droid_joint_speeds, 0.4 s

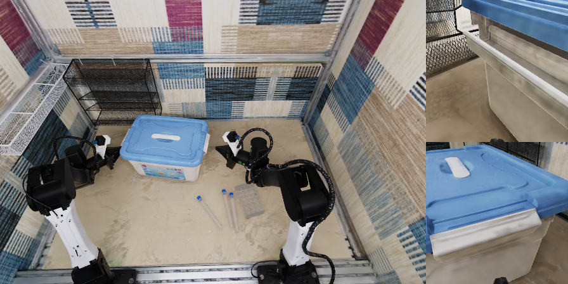R joints 12 107 50 45 -44 -8, 436 -89 160, 53 83 -16, 84 -54 -1, 0. L joints 22 124 62 43 66 17, 493 334 100, 69 -71 -15, -71 -70 3, 0. Camera -122 -53 886, 63 -2 -77, -3 -100 0

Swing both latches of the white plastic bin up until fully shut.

[0.00, 0.00, 0.00, 0.00, 0.00, 0.00, 1.00, -0.15, -0.07, -0.12, 0.14, -0.15, -0.10, 1.00]
